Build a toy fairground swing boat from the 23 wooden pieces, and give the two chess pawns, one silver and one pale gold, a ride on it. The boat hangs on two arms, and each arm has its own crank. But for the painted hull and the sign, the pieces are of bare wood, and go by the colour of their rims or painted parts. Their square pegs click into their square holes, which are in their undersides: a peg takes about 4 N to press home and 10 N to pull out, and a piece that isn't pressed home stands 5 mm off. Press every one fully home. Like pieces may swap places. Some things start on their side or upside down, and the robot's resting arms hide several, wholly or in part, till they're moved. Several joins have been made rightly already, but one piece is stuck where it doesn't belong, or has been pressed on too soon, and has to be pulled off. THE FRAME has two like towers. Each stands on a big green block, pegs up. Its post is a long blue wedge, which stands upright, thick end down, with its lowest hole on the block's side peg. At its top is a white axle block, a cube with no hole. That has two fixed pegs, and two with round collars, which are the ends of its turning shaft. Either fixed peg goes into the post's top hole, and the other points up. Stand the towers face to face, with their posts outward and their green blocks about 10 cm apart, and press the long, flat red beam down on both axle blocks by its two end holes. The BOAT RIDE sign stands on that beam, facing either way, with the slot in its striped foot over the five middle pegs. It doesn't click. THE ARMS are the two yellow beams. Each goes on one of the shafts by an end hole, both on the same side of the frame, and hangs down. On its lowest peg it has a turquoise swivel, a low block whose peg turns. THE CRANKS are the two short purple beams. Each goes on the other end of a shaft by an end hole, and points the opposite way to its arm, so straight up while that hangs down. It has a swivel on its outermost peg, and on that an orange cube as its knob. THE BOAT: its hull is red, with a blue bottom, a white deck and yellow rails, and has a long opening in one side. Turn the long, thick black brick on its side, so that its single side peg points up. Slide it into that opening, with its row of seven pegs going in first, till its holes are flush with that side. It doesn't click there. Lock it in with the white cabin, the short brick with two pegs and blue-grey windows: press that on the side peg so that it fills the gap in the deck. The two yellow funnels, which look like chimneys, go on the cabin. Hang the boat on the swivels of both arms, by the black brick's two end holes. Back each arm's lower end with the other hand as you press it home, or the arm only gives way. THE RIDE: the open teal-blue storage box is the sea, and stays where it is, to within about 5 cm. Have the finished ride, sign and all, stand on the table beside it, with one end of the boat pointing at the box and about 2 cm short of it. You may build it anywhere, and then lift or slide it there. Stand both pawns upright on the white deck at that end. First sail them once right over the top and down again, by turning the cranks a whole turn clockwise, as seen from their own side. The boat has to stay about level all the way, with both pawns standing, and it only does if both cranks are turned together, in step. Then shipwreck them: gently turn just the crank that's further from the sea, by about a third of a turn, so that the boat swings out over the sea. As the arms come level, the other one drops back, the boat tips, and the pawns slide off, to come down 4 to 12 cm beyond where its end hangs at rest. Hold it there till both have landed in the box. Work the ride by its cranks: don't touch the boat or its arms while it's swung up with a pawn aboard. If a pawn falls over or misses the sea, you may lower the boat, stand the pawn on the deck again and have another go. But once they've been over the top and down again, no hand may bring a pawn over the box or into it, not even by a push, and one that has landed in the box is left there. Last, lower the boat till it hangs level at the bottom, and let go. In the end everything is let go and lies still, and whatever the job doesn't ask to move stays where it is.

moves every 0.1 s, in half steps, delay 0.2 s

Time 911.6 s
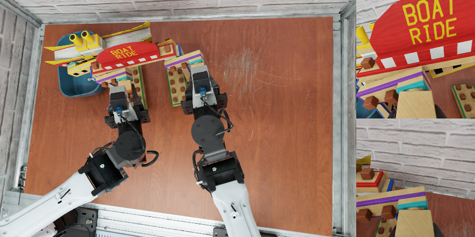C579 R495619293484520597599501516031 L448620285477519596595523518031

R471474488 L469470492496502506490
R467478488 L467472492496502506490
R465482486496496500490 L463476490496502506490
R465486486494496500490 L461480488496502506490
R465490486494496500490 L457484489496502506490
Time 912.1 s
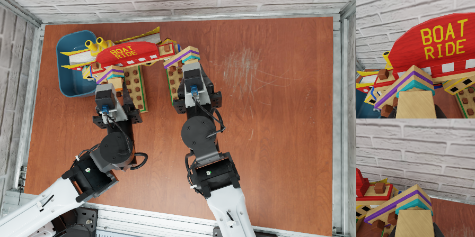C579 R492613293485518597599501516031 L445614285477519596596522518031

R465492486492496501490 L455486489496502506490
R471498488492496501490 L465492490496502506490
R471500488492496501490 L465494490496502506490
R473500488492496501490 L465496490496502506490
R473500490492496501490 L465498490
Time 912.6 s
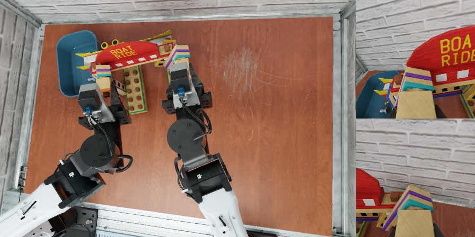C579 R487609292485516597599501516031 L440610284478519596596522518031

R473500490494496500490 L465498490498500504490
R475500492494496500490 L469500492
R477500491496496500490 L471500492
R476498494 L471500492
R476496494498496502490 L471498492
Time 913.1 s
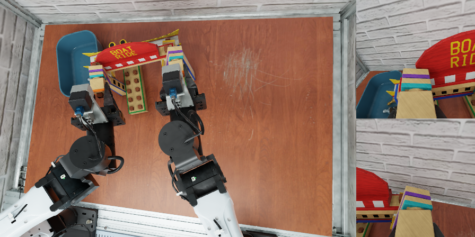C579 R484608291484517597599501516031 L437608283479519596596522517031

R480496495 L473498492
R482496495 L478500493
R484496497 L480500493
R484496497 L480500493
R484496497 L480500493
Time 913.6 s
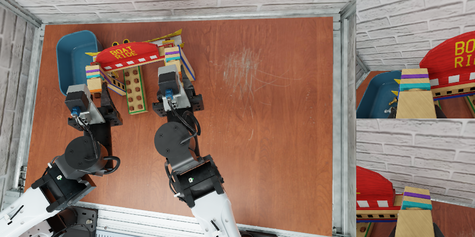C579 R482607291484517597599500516031 L435608283479519596596522517031

R484496497 L480500493
R484496497 L480500493
R486496497 L482500495
R492498499 L490502497
L496502496
L498502498
